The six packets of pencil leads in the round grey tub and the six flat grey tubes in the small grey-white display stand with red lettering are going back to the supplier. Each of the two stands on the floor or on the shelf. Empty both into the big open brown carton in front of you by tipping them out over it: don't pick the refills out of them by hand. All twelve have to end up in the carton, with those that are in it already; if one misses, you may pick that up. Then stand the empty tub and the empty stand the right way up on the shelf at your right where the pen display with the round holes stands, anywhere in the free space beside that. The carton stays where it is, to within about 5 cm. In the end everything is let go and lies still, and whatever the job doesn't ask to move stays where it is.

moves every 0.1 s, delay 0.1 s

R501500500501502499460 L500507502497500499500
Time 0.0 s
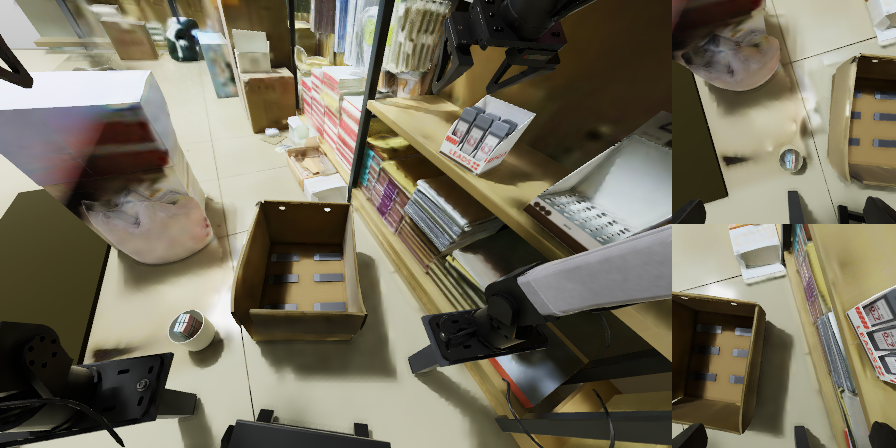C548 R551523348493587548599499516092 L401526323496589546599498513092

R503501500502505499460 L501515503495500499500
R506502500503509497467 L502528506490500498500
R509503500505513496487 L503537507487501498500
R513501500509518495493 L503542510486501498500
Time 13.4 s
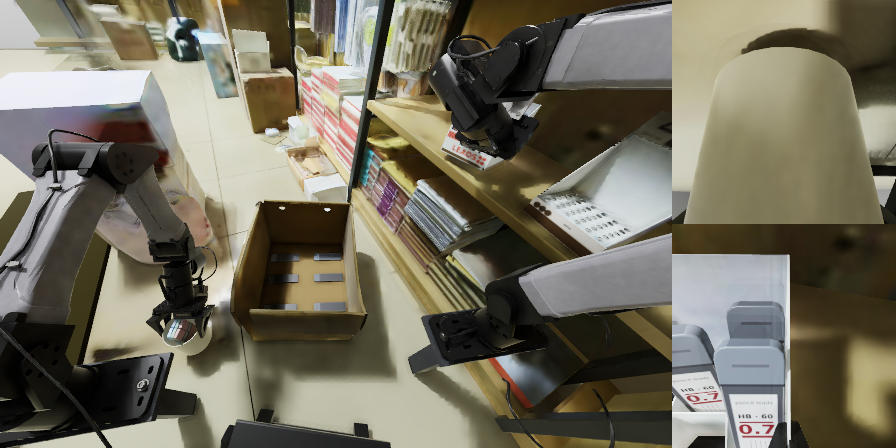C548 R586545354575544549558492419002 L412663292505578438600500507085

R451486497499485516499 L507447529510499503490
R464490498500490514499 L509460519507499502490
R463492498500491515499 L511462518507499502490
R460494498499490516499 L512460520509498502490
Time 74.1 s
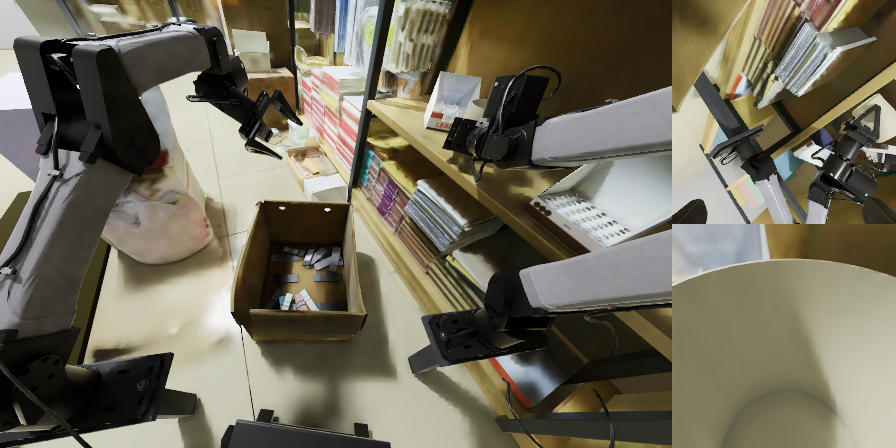C548 R590558380539536585591499459084 L480564372586549485544442569091

R501516495499499499490
R500516495
R500515495
R500516495
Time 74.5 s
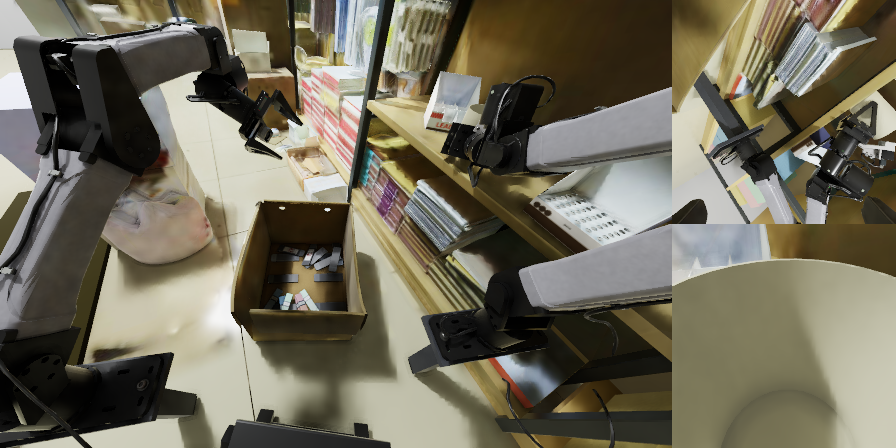C548 R590560380539535585591499459084 L480564372586549485544442569091

R500518494
R500518494
R500521493496500499490
R500524493495499499490
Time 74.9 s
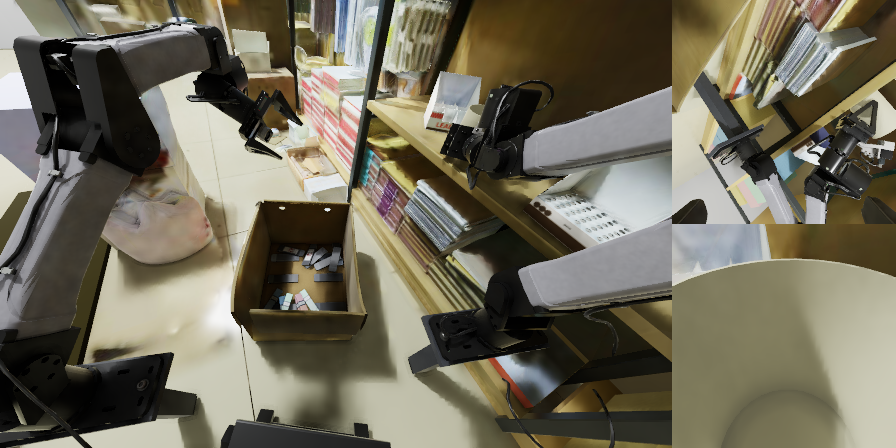C548 R590560381539533586591500459084 L480564372586549485544442569091

R500524492495499499490
R500527491494499499490
R500531490493499499490
R500500500500500500490
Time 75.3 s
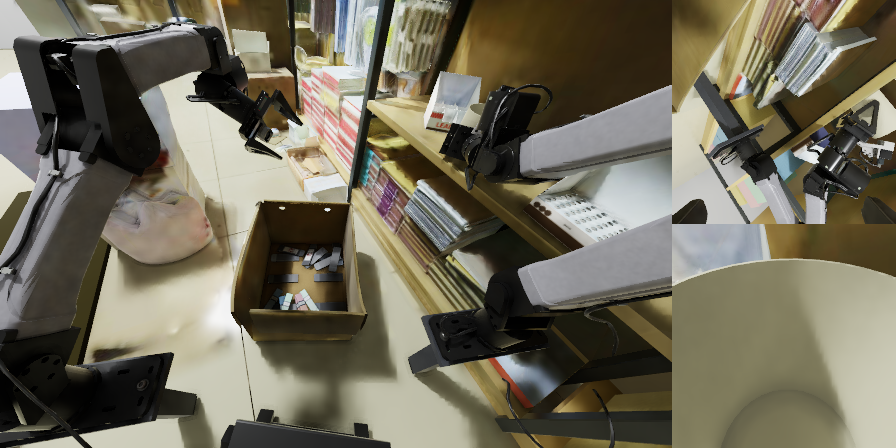C548 R590560381539530587591502459084 L480564372586549485544442569091

R500500500500500500490
hold
hold
hold
R500502499499500500514
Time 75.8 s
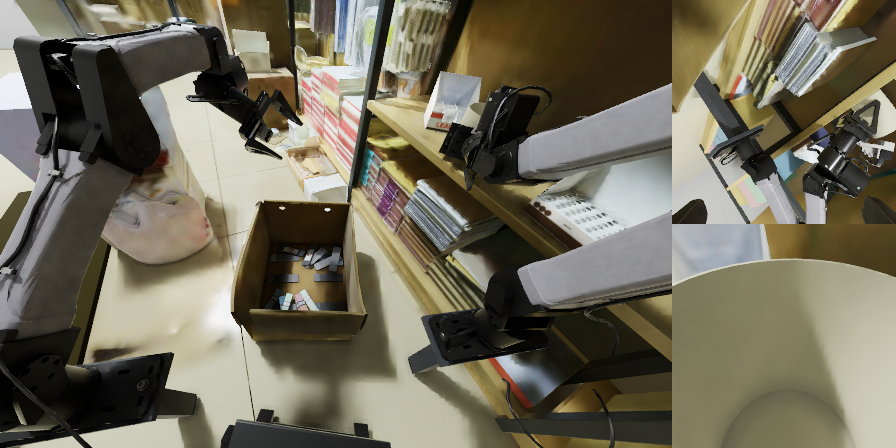C548 R590560382539529588591502459084 L480564372586549485544442569091

R500502499499500500509
R500502499499500500508
hold
hold
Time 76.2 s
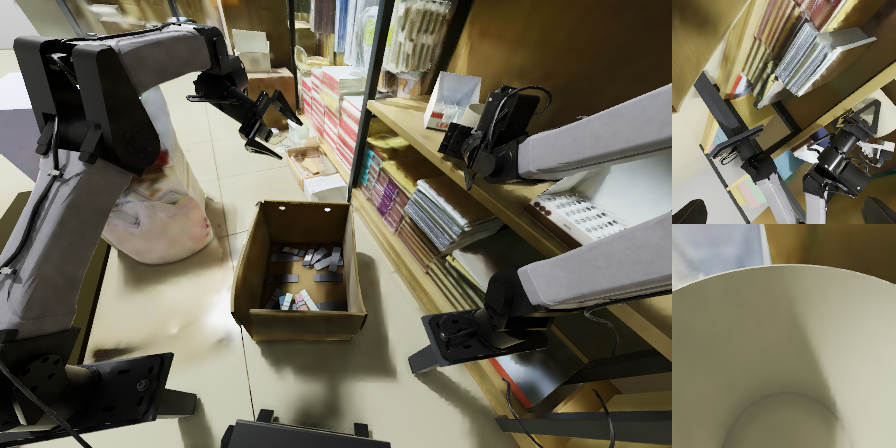C548 R590560382539529588591502459091 L480564372586549485544442569091

hold
R499502492496501500500
R498502485493502500500
R496493480493503500500
R495483478495503499500
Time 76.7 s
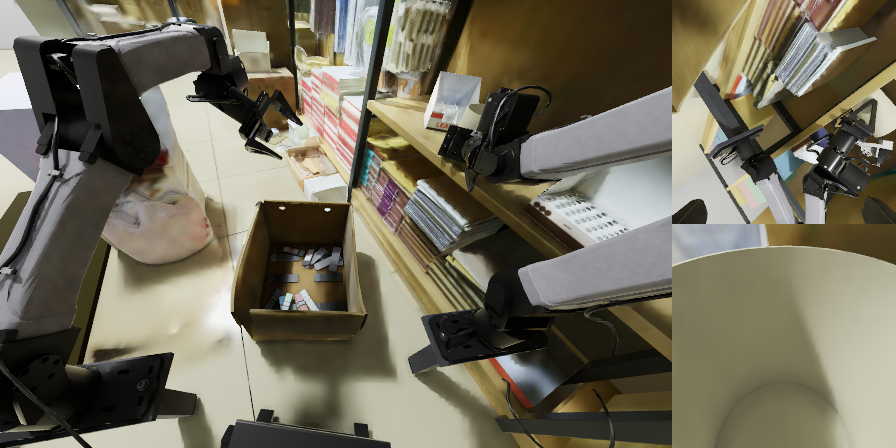C548 R590561380539532586591500459091 L480564372586549485544442569091

R492477475496503499500
R492477470495503499500
R491478469495503500500
R492479470496503500500
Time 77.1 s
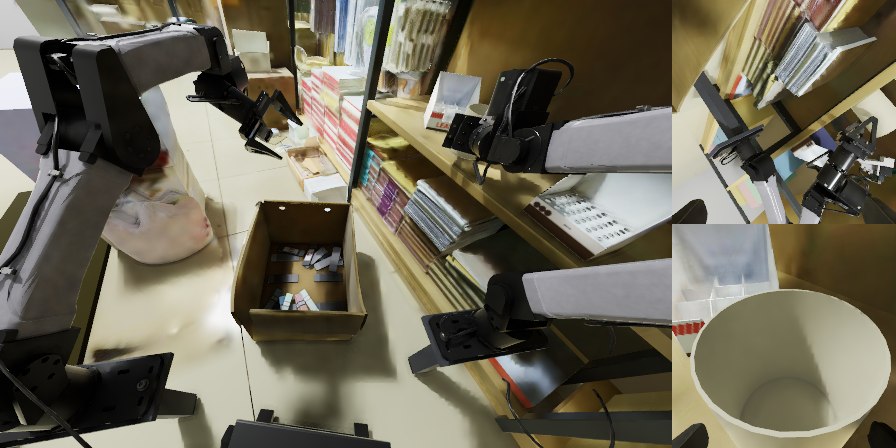C548 R586551374538533586592500460091 L480564372586549485544442569091

R494485474496503500500
R496490477496503499500
R499495480496504499500
R500496483497504499500
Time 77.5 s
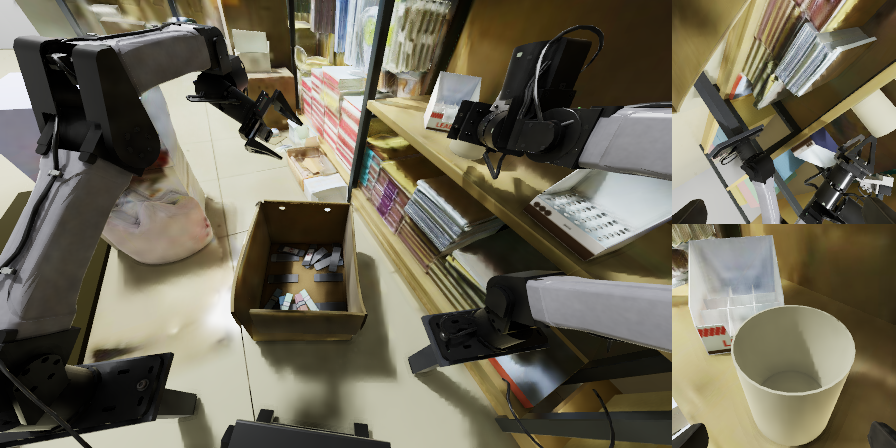C548 R583544367537534586592500460091 L480564372586549485544442569091

R501497486497503499500
R501498488498502499500
R501498490
R500498490499501499500
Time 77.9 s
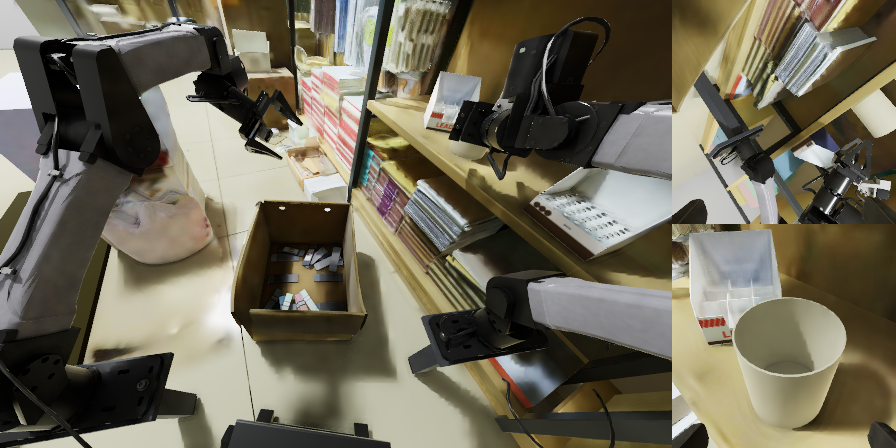C548 R582544365538536585592498460091 L480564372586549485544442569091

R500499492
R501499494
R501499495
R501499495
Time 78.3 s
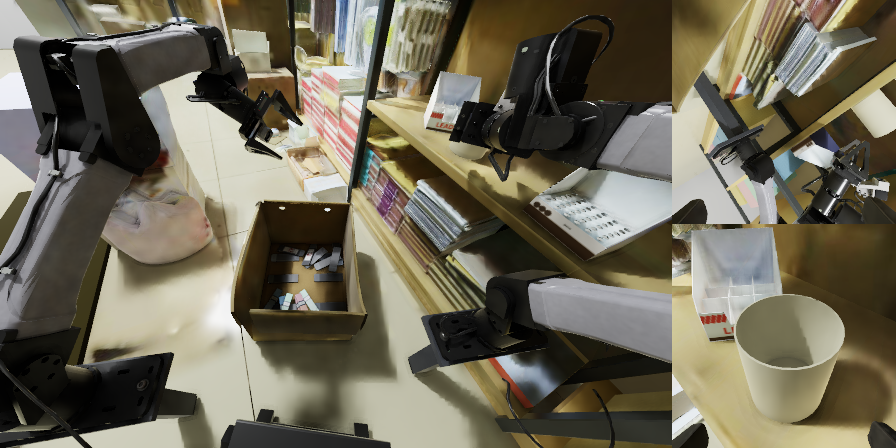C548 R582544364537536585592498461091 L480564372586549485544442569091

R501499495
R502498496
R502498496
R502498496
R502498496
R502498496
R502498496
R501498496
R501498497
R501499498
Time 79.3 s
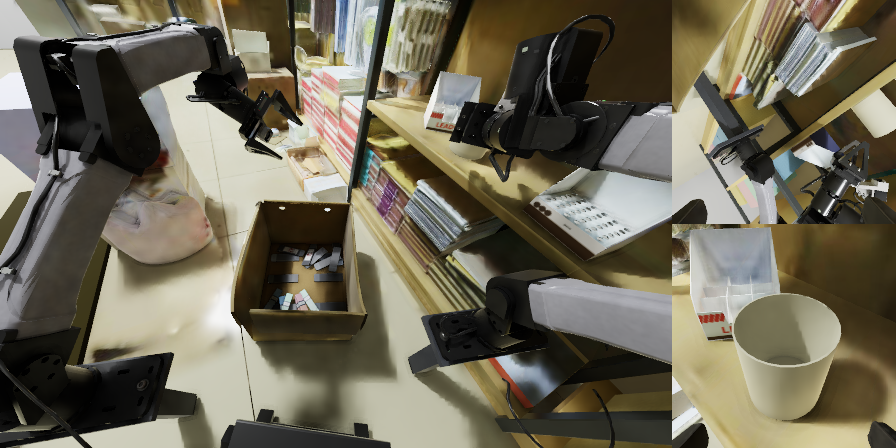C548 R582544363538536585592497460091 L480564372586549485544442569091

hold
hold
hold
hold
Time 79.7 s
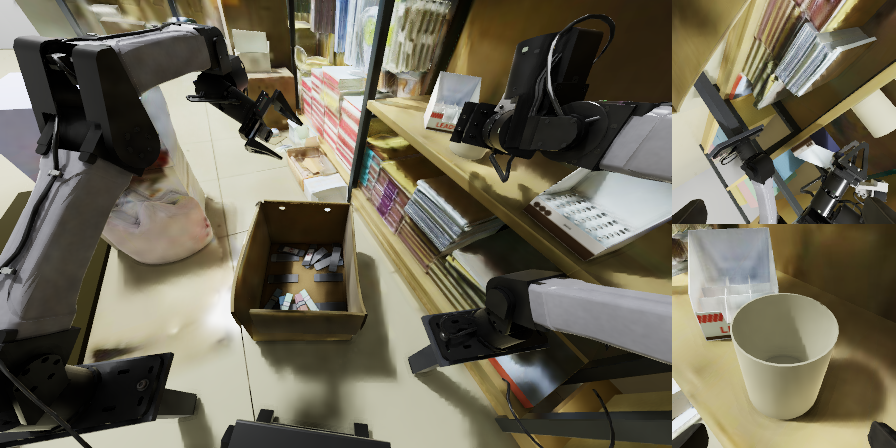C548 R582543362539536585591497460091 L480564372586549485544442569091

hold
hold
hold
hold
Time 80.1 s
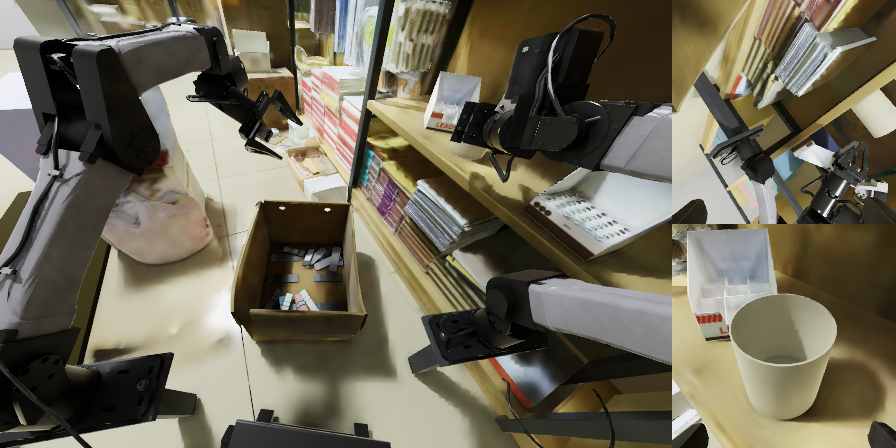C548 R582543362539536585591497459091 L480564372586549485544442569091

hold
hold
hold
hold
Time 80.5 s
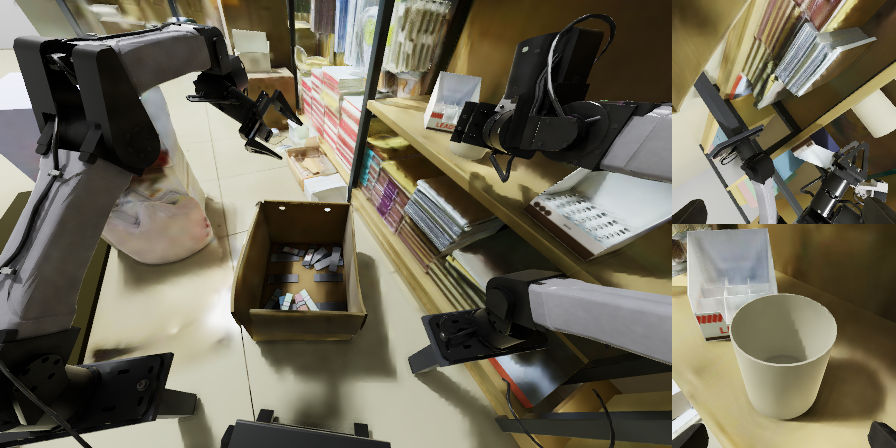C548 R582543362539536585591497459091 L480564372586549485544442569091

hold
hold
hold
hold
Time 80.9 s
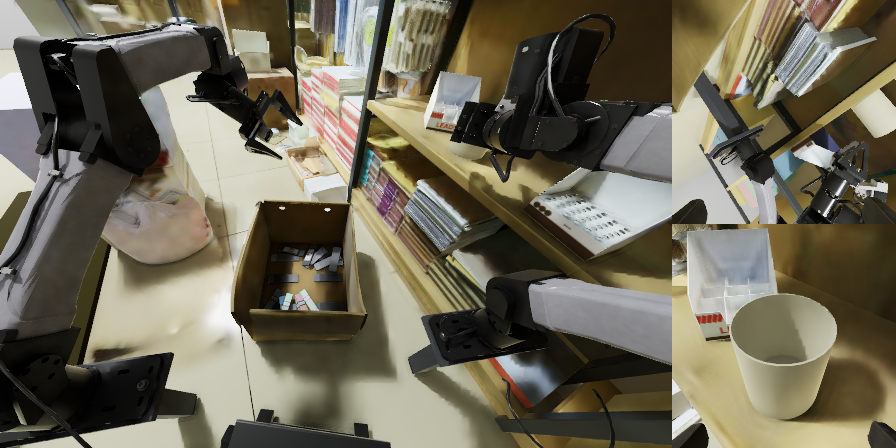C548 R582543362539536585591497459091 L480564372586549485544442569091

done
